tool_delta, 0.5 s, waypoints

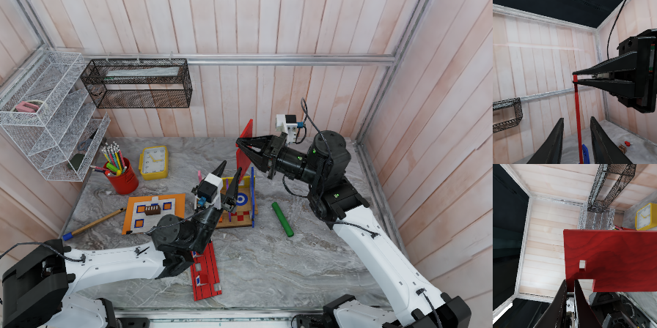R -7 435 417, -90 -7 43, 0 99 15, 10. L -37 499 393, 44 -42 80, 90 14 -42, 37. Camera 877, 0 77 64, 100 0 0

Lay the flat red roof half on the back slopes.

R492491496509502495490 L500500500500500500501
